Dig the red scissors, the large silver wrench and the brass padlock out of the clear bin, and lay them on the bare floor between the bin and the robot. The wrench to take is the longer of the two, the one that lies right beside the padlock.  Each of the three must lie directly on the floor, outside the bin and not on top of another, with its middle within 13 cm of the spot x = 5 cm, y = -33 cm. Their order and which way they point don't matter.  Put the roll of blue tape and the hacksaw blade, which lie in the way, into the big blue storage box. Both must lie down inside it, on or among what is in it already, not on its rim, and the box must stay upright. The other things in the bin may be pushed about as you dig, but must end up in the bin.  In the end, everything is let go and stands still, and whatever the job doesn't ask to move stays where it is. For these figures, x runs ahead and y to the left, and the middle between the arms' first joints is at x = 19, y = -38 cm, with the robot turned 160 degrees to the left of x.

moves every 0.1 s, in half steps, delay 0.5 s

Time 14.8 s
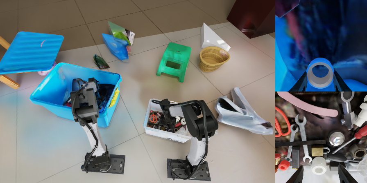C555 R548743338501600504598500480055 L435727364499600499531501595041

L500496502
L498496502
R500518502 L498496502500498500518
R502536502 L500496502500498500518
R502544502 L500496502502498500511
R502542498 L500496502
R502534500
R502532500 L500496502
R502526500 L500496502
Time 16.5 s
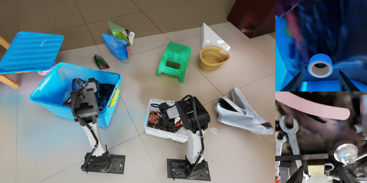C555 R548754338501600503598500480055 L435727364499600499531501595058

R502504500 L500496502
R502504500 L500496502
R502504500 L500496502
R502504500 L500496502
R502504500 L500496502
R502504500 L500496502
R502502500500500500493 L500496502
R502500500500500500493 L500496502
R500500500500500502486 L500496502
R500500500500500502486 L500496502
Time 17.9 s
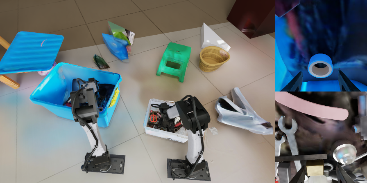C555 R548754338501600503598499481047 L435727364499600499530501595058

hold
hold
hold
hold
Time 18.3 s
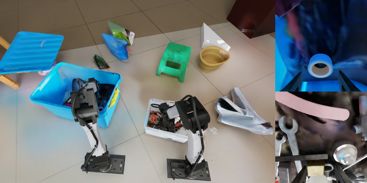C555 R548754338501600503598499481044 L435727364499600499530501595058

R494480509504502503490 L499476506504502501500
R490458518509502504490 L496454509510502502500
R491430516509502504490 L495426513512500502500
R494402517512502502490 L496410511508500502500
R498380518510502500490 L496402509
R501372516508502500490 L496400509502500500500
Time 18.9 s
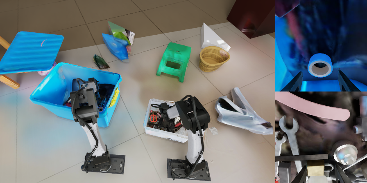C555 R548754338501600503598499481044 L435727364499600500530500595058

R499352526508492500490 L496382509502510502500
R497332536512482500490 L496364511504518503500
R485330523516460503490 L503364513515542507500
R474338505520440504490 L515374515524562511500
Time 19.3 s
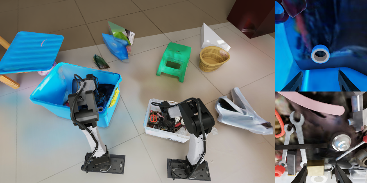C555 R548748337499600503598501481044 L435717364498600502530498595058

R455380458518426504490 L546402505526578513496
R438414424515420505490 L572426498523586515500
R432452392512424502490 L604454488519590516495
R438482371506430499490 L619480479515590515500
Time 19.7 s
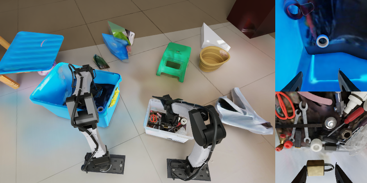C555 R548726334501600496599498487044 L436695363499600500534500594058

R439496367504436499490 L629506477513588515500
R441498370504440501490 L631516476511586517500
R443514376506440501490 L632528472509586516500
R444530383506440501490 L630536473509584518500
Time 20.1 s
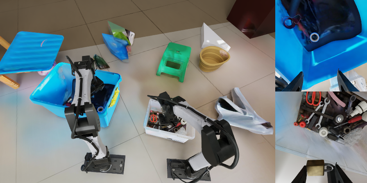C555 R540709325498600501597501524044 L443677362497598518564488576054

R461570419505444503490 L628548473506584520495
R477602451506448501490 L628556473504584519495
R502622478503464495490 L626562471504584521494
R513622488502474492490 L626564472504584521500
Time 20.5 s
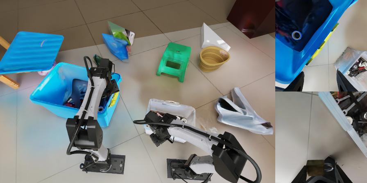C555 R529710300498600500578501563044 L466675358503595530592485537053

R513606498503486495490 L626572472502586521500
R510596500503492495490 L626582474501586525500
R508580500503496495490 L628590471499586524495
R508568502503498495490 L631588469501586525495
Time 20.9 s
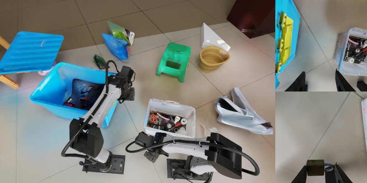C555 R521721287494600501556503583044 L486679355512593534599489498049

R506552501 L630584471502588523500
R502542502 L633574478504588519500
R501530504 L624576484507590516500
R499524506 L611586484505592515500
